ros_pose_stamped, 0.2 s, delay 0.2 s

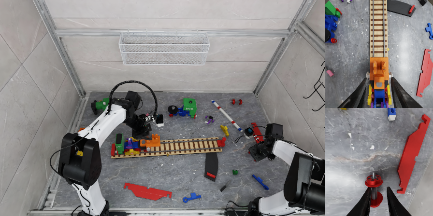R 296 -412 43, 36 -13 -92, 38 -88 27, 31. L 334 118 152, 3 -50 -87, -100 -6 0, 46. Camera -120 65 888, 64 -1 -77, 0 -100 1
right_pose: {position: {x: 0.2965, y: -0.4120, z: 0.0431}, orientation: {x: 0.957, y: 0.215, z: 0.163, w: 0.106}}
right_gripper: {position: 0.0305}
left_pose: {position: {x: 0.3342, y: 0.1183, z: 0.1525}, orientation: {x: 0.702, y: -0.663, z: 0.188, w: 0.179}}
left_gripper: {position: 0.0459}

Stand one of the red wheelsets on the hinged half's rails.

right_pose: {position: {x: 0.2914, y: -0.4079, z: 0.0305}, orientation: {x: 0.958, y: 0.215, z: 0.159, w: 0.101}}
right_gripper: {position: 0.0298}
left_pose: {position: {x: 0.3341, y: 0.1182, z: 0.1524}, orientation: {x: 0.703, y: -0.662, z: 0.189, w: 0.179}}
left_gripper: {position: 0.0462}
